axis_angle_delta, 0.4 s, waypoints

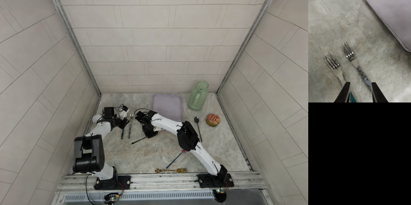R 292 99 13, -4 7 -100, 90 44 0, 6. L 379 261 95, 57 -41 -71, -57 -82 2, 31. Camera -124 73 891, 65 -2 -76, -2 -100 1

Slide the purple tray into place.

right position: -0.6 -0.7 3.5; rotation: 0.46 0.88 -0.12 0.4; gripper: 0.1
left position: 0.0 0.1 0.0; rotation: 0.13 0.31 -0.94 0.3; gripper: 3.2
